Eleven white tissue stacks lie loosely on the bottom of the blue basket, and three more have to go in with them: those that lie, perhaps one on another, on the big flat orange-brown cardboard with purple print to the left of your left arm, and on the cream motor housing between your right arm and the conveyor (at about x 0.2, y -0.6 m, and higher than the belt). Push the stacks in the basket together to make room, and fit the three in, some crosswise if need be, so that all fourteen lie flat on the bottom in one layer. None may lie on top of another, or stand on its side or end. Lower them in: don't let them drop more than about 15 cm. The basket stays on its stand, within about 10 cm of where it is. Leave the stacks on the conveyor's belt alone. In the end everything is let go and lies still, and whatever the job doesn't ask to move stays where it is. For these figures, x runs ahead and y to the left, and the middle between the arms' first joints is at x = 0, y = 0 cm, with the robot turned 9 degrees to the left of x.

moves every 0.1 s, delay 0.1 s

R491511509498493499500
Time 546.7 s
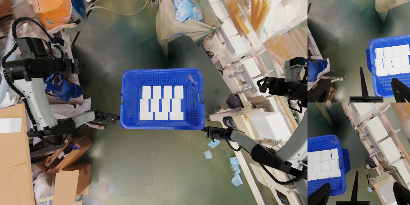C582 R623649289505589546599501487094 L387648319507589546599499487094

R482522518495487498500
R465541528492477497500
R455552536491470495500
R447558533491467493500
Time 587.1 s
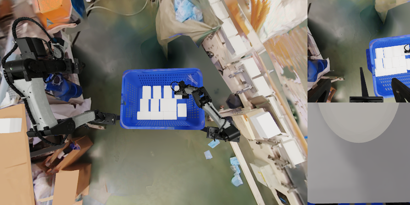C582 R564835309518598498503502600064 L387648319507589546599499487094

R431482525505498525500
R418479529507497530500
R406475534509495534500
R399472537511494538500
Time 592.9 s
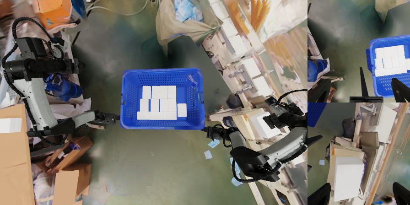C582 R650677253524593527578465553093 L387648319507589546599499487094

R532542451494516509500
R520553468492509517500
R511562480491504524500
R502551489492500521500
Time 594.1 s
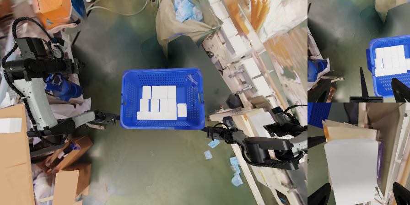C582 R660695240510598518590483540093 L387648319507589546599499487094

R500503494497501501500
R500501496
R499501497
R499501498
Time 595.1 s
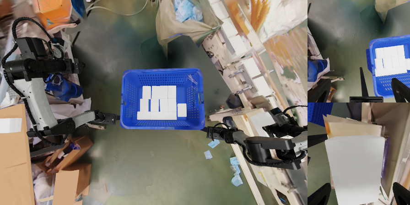C582 R660696238509598515591486540093 L387648319507589546599499487094

R497524500497500513500
R496526500497500514500
R497517500498500509500
R498508501499500505500
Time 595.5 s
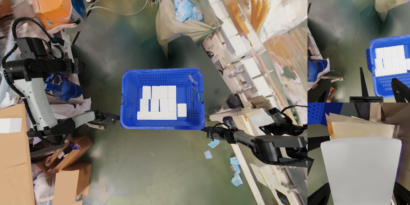C582 R659703238496599512592499540093 L387648319507589546599499487094

hold
hold
hold
R500500501500500501480
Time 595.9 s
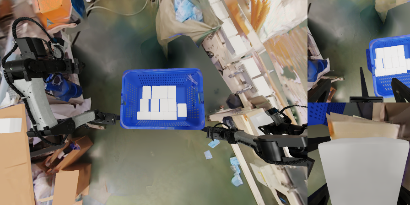C582 R659704238494599512592501540093 L387648319507589546599499487094

R500500501500500501480
R499500501500500501488
R499500501500500501490
R499500500500500501490
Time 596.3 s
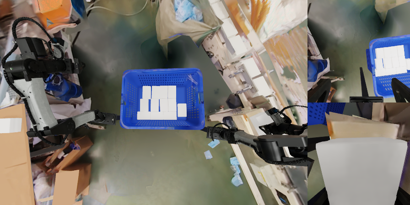C582 R659705238494599512592501540083 L387648319507589546599499487094

R499500500500500501490
R502484500502500493490
R504468501504500484490
R500447508506500475490
R495431514508499468490
R479442533508498479490
R466459550507497492490
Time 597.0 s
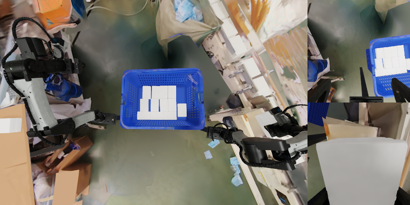C582 R659691241516597517588478541083 L387648319507589546599499487094

R457478558503498504490
R453485557501502508490
R452490552499507508490
R452494550497511507490
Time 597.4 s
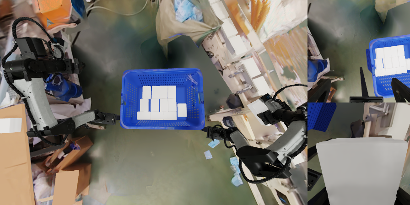C582 R643686260510597520583481552083 L387648319507589546599499487094

R452498550497514505490
R453500553498517503490
R452505556499520501490
R451509560501521500490
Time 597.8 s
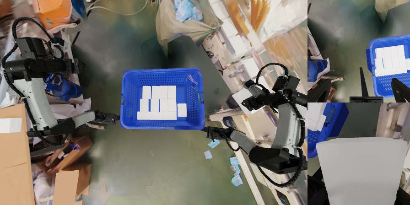C582 R624689276501599510586494551083 L387648319507589546599499487094

R449515563504523499490
R448519567507524498490
R445524566510524498490
R442527565511524498490
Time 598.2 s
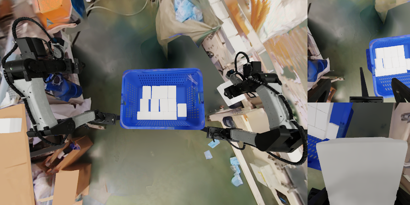C582 R604698290502600500592498540083 L387648319507589546599499487094

R439532558513523498490
R437535553513523499490
R437542544514522499490
R438546540515521500490
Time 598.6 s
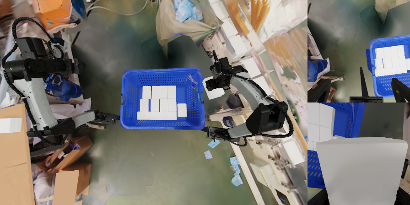C582 R584714302505600499597495525083 L387648319507589546599499487094

R442553533515519501490
R444558530515517501490
R451565527515515502490
R456570523514514502490
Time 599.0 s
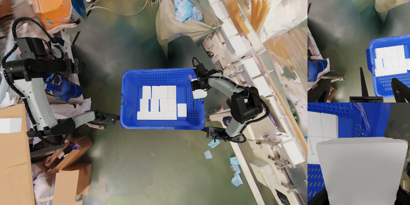C582 R567735304508600501599492511083 L387648319507589546599499487094

R465573523514512503490
R470575522514510503490
R478577524514507503490
R481578526514505504490
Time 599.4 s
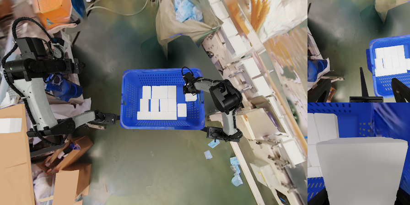C582 R559763302510599501599490502083 L387648319507589546599499487094

R484578528514503504490
R486578528513502504490
R486572527513501504490
R487567526512500503490
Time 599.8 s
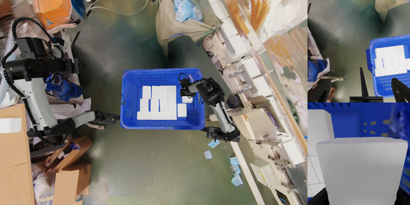C582 R558792302510599502600490499083 L387648319507589546599499487094

R488553525511500503490
R489544525510500502490
R492533522509500501490
R493529521508501500490
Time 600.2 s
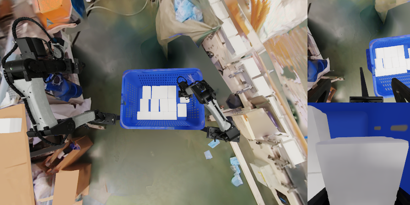C582 R556812304507600506600493499083 L387648319507589546599499487094

R495516517507501500490
R496506515506501500490
R497498513506500500490
R497497513506501500490
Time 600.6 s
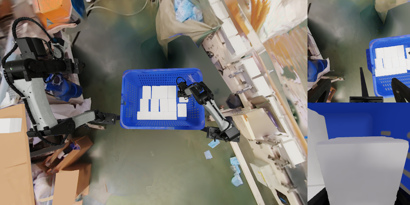C582 R556819306507599508600494499083 L387648319507589546599499487094

R497497513506501500490
R497497513506501500490
R498497512505500499490
R498497510504500499490
R498498508503500499490
R498498506
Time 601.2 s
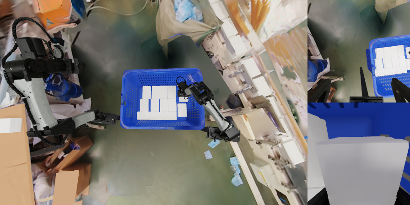C582 R556818307507599510600493498083 L387648319507589546599499487094

R498499503
hold
R498500499
R498500499
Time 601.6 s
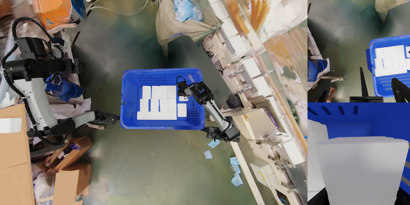C582 R556818309508599512600492498083 L387648319507589546599499487094

hold
R499500498
R499501497
R500500498
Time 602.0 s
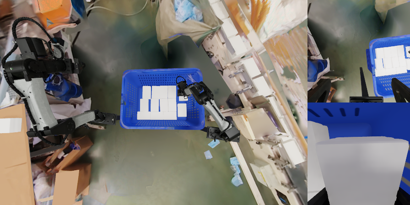C582 R555818309508599513600492498083 L387648319507589546599499487094

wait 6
R497513497500500502490 L508510507498505501500
R493525495 L516520514496510503500
R492534494 L530537523493519505500
R492535492 L538551530491525507500
R495526493 L544558529492528509500
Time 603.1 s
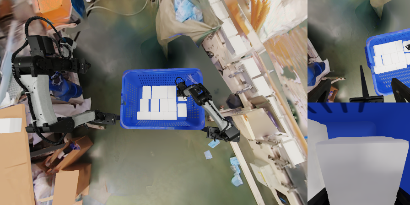C582 R554825309507599514600493498083 L394654322511591539597499475094

R496518497 L546558526494529510500
R498509498498501502514 L547558519496530510500
R498504498498501501512 L547558514496530510500
R499488497497500501509 L547560506496530510500
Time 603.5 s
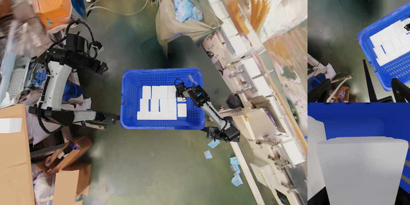C582 R553830309506599515600494498089 L411674327514596524585501447094

R498473499497500501500 L547561501496531510500
R497452500497500501500 L545563493496531510500
R491432511 L543564488497530510500
R489415516 L538566482497529510500
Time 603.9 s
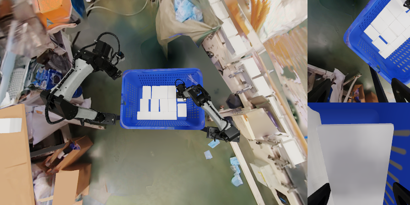C582 R554827305507599511600493499093 L426691325513598514567502425094

R488405517502500503500 L534567479497529510500
R492401511 L528569477497528510500
R495402506 L524570475498527509500
R499405500 L518572473498525508500
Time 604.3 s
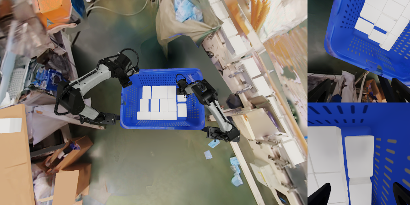C582 R551797310505599515600495498093 L440714316506600504538502407094

R502407495497500499500 L515573473499524508500
R505408490496501499500 L510576476499521507500
R508407487495501499500 L507577478500520506500
R514408480494501499500 L503579482500517505500
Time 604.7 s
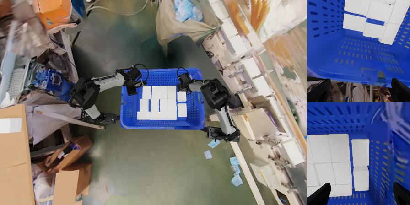C582 R550768312504598517600497498093 L445738305498600499515499401094

R519409475493502499500 L501579485501515504500
R530415464492503500500 L500580490502511502500
R537421455491503501500 L498581493502509501500
R549436441490505502500 L496581498502506501500
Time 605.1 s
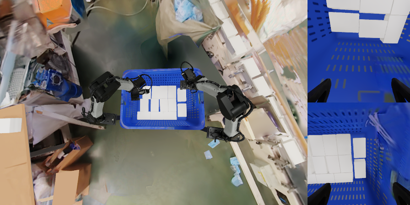C582 R552739309502598518600498498093 L445763299494600497503497400094

R555449433490506503500 L496581501503504500500
R556469423490506504500 L501579507504503499500
R554482419491505505500 L502578509504503498500
R545494425493504506500 L500570507504503499500
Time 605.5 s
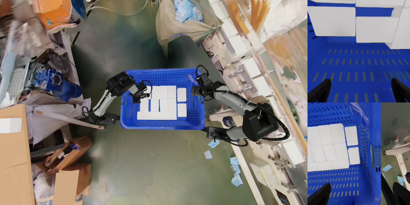C582 R569724290500599513600501491093 L443790297493600497501497400094

R537499433494504506500 L497561504503503500500
R520500458496502505500 L495537502
R508500477496500504500 L495519501
R501499490497499503500 L494506500
